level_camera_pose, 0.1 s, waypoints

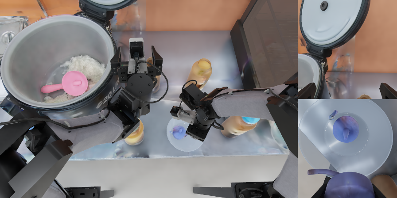R 200 760 199, 5 100 -5, 48 2 88, 56. L -27 491 366, -6 4 100, 100 1 6, 92. Camera 885, 2 92 40, 100 -2 0
R550690300505600495548502588056 L493623341494504600600501506092

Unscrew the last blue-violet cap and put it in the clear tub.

R548689299500600499549500587016 L493622341494504600600500506092
